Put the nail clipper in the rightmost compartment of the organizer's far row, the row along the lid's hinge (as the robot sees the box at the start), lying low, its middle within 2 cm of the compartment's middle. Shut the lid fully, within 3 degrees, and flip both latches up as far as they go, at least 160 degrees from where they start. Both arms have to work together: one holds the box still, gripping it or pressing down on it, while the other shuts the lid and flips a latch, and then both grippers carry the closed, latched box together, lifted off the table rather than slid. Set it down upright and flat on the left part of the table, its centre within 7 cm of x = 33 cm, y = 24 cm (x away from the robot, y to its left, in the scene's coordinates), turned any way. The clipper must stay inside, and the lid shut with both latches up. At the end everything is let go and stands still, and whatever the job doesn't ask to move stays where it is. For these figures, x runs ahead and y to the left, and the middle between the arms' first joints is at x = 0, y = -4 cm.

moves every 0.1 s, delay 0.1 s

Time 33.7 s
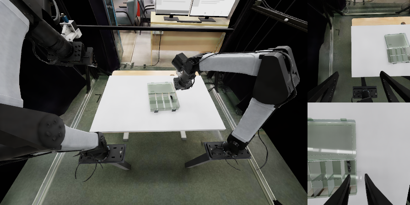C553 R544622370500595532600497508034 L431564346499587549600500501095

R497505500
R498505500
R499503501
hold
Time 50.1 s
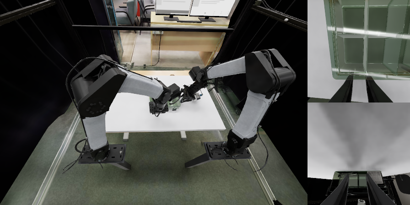C553 R548640362447584496510501400040 L510638336494596526599503514035

L502483518549493503500
L504482517554495503500
L504485518555496503500
L503494513544498502500
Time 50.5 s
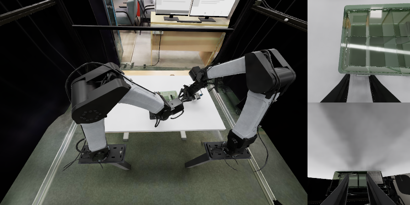C553 R548640362447585496510501401040 L509638337488578562599503516044

L502503508533500503500
L502507503517501502474
L502508498505502501474
L501506497500502501486
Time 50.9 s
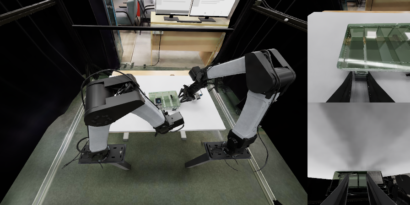C553 R548640362447585496510501400040 L510640338487556582599501515029

L498506496499502503493
L501507491490502501493
L503508486480502498493
L504510477462505497490
L504511469447508496490
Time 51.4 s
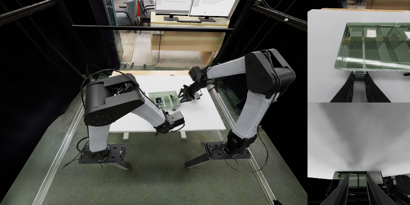C553 R548640362447585496510502401040 L510640338488561578599500516025

L504506463437509494490
L504502458432510493490
L504500460435509492490
L504498463440507492490
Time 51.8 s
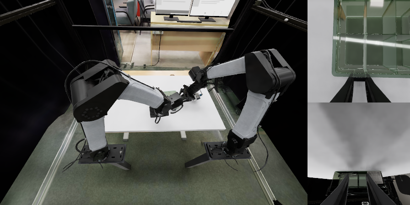C553 R548640362447585496510502401040 L511639336492589545599502515025

L505500473456505494490
R502501501 L505500482469503495490
R501501501 L504502488490497497517
R500502502503497498490 L506504493506492497517
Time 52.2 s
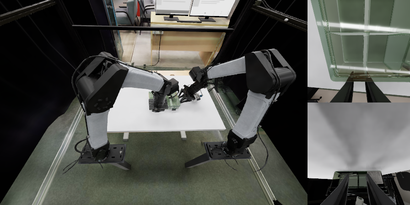C553 R548640362445583494507498400040 L510636336495599509599504510027

R500502501503497498490 L507503493523491499512
R500501501502498498490 L507496495537492501500
L511486497545494500494
L510482501547495499494
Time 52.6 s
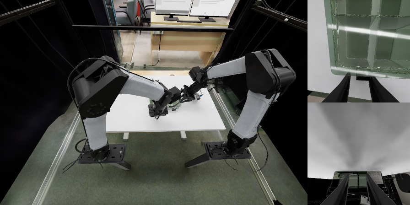C553 R548640362446584495509500400040 L509639331491596526599505516040

L506488506546496500478
L503494509544497502481
L502498507535499502482
L501504504526500503492
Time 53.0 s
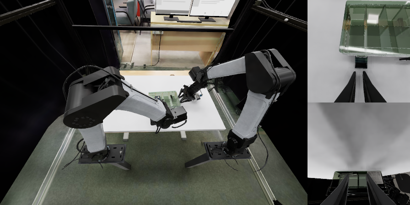C553 R548640362446584495509500400040 L510637329489579560599502516017

L499508499513501503500
L499509496503502502500
L501506496
L502504496497502501500
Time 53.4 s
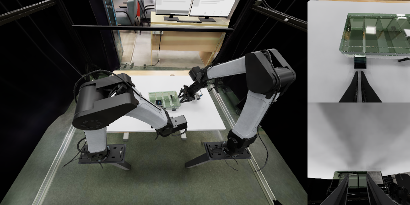C553 R548640362446584495509500400040 L511639330488566574599500516009

L501504496497502502500
L501504496497502502500
L502504495497502502500
L502504495497502501500
L503504496497502501500
L502504496497502501500
L503504496497502501500
L503504495497502501500
L503504495497502501500
L503504495497502501500
L503504496497502501500
L503504496497502501500
L502504496497502501500
L502504496497502501500
L502503497497502501500
L502503497497502501500
L502503496498502501500
L503503496498502501500
L502503497498502501500
L502503497498502501500
L502503497498502501500
L502503497498502501500
L502503497498502501500
L501503497498502501500
L501503497498501501500
L500506500497502502500
L499510503497503503500
L499509507497503502500
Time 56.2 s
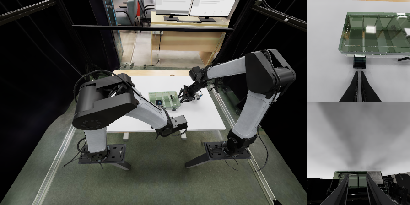C553 R548640362446584495509500400040 L511639330489567574599501515009

L498508510497503503500
L495501509496502503500
L495493505496502503500
L497486506
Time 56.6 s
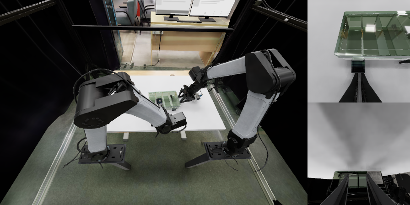C553 R548640362446584495509500400040 L511640332489568572599502513009

L500479508500501500500
L503476513
L503477517502501498500
L503481517502500497500
